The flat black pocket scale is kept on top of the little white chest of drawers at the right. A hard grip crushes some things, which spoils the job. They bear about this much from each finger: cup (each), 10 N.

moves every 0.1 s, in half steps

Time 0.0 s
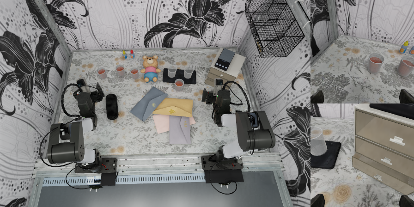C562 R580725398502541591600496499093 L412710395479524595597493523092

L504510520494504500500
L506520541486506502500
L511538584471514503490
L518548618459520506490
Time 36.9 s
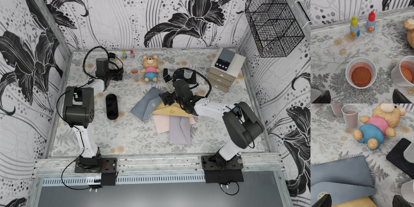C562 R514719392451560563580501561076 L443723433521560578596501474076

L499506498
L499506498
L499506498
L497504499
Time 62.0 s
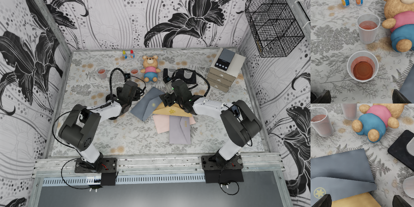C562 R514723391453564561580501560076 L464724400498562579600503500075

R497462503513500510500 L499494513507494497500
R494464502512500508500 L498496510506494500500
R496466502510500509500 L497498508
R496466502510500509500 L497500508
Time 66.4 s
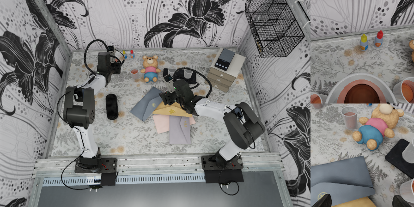C562 R514718392451559564580502560076 L442717439512558581599502483049

L522610537491528499500
L528602532497520499500
L523572525504512498500
L519550525507508497500
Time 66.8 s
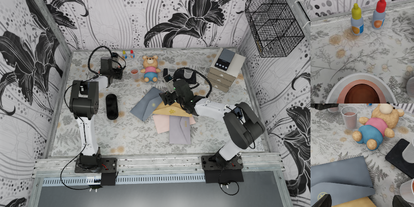C562 R514718392451559564580502560076 L443735441518564575597501476049

L519530520510506498500
L518524517510506498500
L518516512507506497500
L518512508506506498500
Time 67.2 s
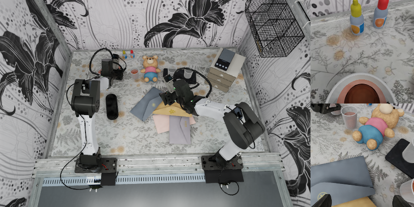C562 R514718392451559564580502560076 L443738443519561577597501475049

L517510504504504498500
L516510502
L516512502
L515514500
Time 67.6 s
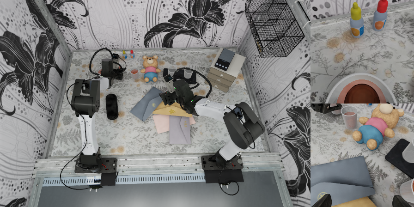C562 R514718392451559564580502560076 L443737444519560578597502475049

L514512498
L510508498
L506504500
L504502498
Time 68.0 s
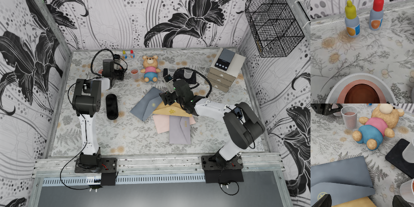C562 R514718392451559564580502560076 L445738444520560578596501474049

L501504497
hold
L499504498
L497504499
L497504499
L497504499
L499502498
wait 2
L499500498500500500528
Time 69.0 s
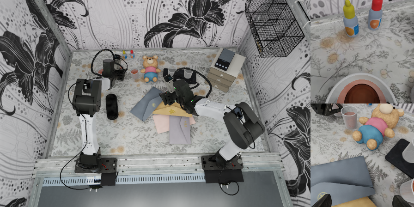C562 R514718392451559564580502560076 L445739444521560577596501473055

L497500499500500500528
L497502499500500500515
L499502498
hold
hold
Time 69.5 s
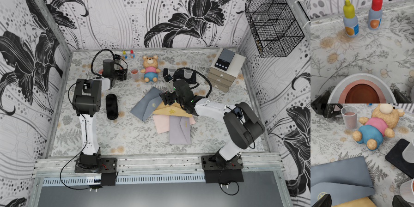C562 R514718392451559564580502560076 L445739444521560577596501473076

L497482493
L495462487
L496418474500502500500
L496372465502504499500
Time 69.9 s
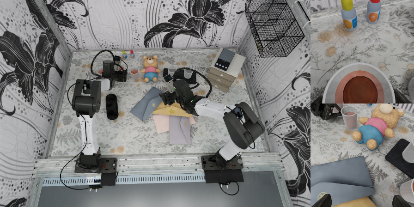C562 R514718392451559564580502560076 L446738441521562575596500473076

L513338458506512500500
L528334452506518500500
L553392446500528500500
L575448441494538502500
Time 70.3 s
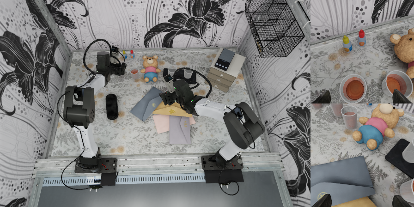C562 R514718392451559564580502560076 L449714436528557578594501465076

L585512448491540504500
L587546449493540503500
L564554461494530502500
L540552477498520501500
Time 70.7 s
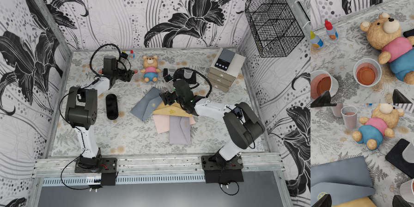C562 R514718392451559564580502560076 L461721429541561568586499449076

L519530494503512501500
L511512500504508500500
L510494502506506500500
L510488502506504500500
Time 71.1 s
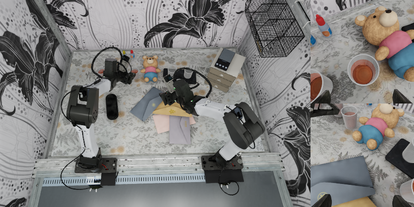C562 R514718392451559564580502560076 L462724429543560567585499447076

L507492501
L506496500
L506496500
L506498498
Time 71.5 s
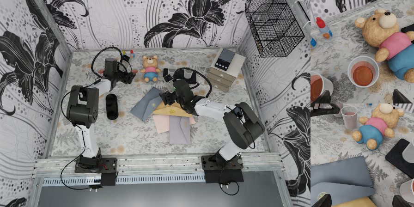C562 R514718392451559564580502560076 L462724429543560568585500447076

L504498498
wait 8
L507516512
L514534523500498500500
L523560540500496500500
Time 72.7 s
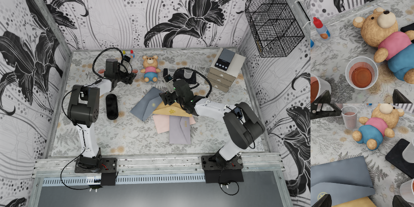C562 R514718392451559564580502560076 L464727429544560567584500446076

L528576553500492500500
L524566559503490501494
L518548560504488500494
L506516547508488499500
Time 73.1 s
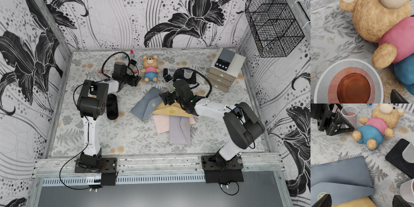C562 R514718392451559564580502560076 L470740434543562565584499445071

L496496536508490499500
L491490525506490500487
L491492521504492500487
L491494521504492500493
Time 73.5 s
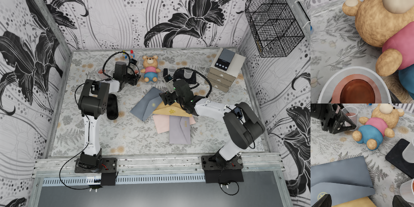C562 R514718392451559564580502560076 L470740436543561567585500447058

L493494520504492500500
L493496516502494499500
L495504509
L494506502498498501489
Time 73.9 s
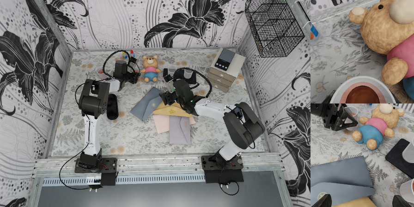C562 R514718392451559564580502560076 L469738438541559569586501449056

L496506500498498501489
L497504499498500501494
hold
L497502499
hold
L497482499
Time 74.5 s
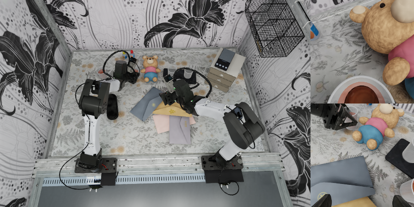C562 R514718392451559564580502560076 L469739438541560569586501449049

L497464499
L496434491500496500500
L496404484502494499500
L494402464504484498500
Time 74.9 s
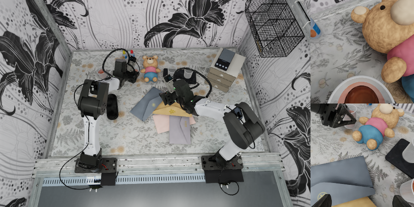C562 R514718392451559564580502560076 L468735437539562568587500451049

L493410447506474500500
L493450414504460500500
L491484395502450499500
L490506398504448498500
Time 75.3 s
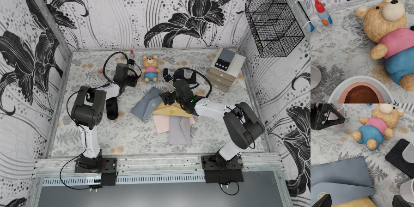C562 R514718392451559564580502560076 L468731423526564572594501466049

L482506414510446498500
L481508454514458497500
L479514481516468496500
L485508500517478495500
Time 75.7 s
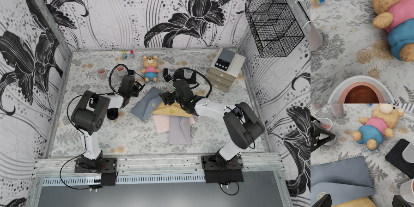C562 R514718392451559564580502560076 L466736413512564576598502483049

L492514506514486497500
L497514499510492498500
L499506498506496500500
L500496496506498500500
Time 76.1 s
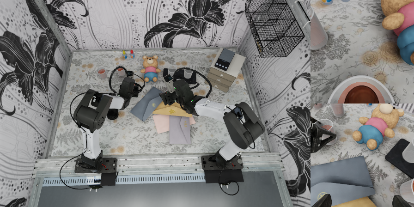C562 R514718392451559564580502560076 L465738415509561579599502487049

L502496495
L501498493
L503498492
L501500493
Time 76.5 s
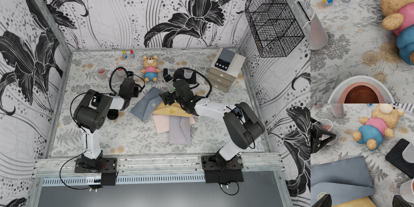C562 R514718392451559564580502560076 L465739414509560579599502488049

L500496496
L499496498
L499496498
L500496500
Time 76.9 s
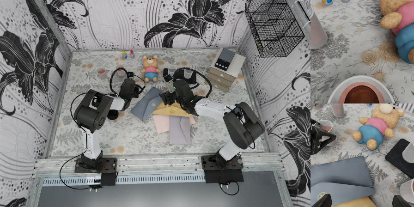C562 R514718392451559564580502560076 L466739414509560580599502487049

L500496500
L500496500
L502496499
L502496499
L502496499
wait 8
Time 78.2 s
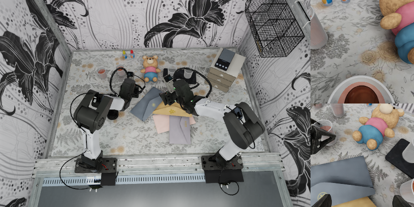C562 R514718392451559564580502560076 L466738414509560580599502488049

L500500500500500500527
L500500500500500500527
L500500500499500498516
hold
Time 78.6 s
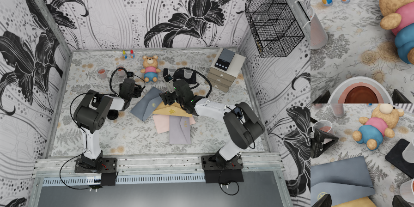C562 R514718392451559564580502560076 L466738414509560580599502488076

hold
hold
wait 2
L500482494
L500464485
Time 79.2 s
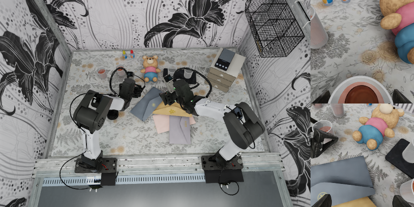C562 R514718392451559564580502560076 L465737413509560580599502488076

L497428471
L493408457
R484502504499498498500 L470416449496496502500
R466502512500496500500 L451436444493490503500
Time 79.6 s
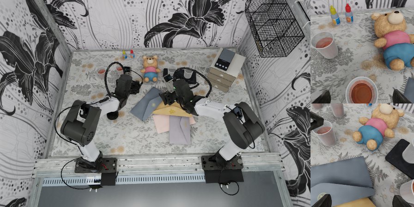C562 R513718393450559564580502560076 L465718409510555583599500488076

R431506522499490498500 L412474439489482505500
R404514524499486498500 L377496438485472506500
R377518531499484498500 L357518442487466505500
R365522534497482499500 L361526447489466505500
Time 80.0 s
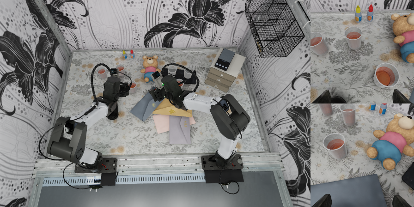C562 R496719398445558561575502566076 L448713400500557582600500500076

R373524533497484497500 L394540459492474506500
R386524528497484497500 L421544470493480505500
R416526517496488495500 L455532486497490503500
R438526508495490493500 L475514497501494502500
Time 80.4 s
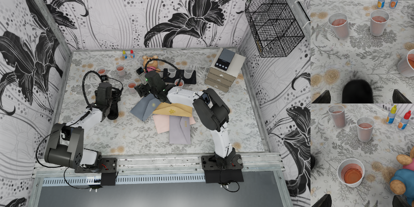C562 R478720405441556558570502571076 L437720393492561579600501509076

R469524498495494493500 L486496508504496500500
R489522494495494493500 L491492510504498500500
R500520489495496493500 L491494510
R501518491496496495500 L490494508
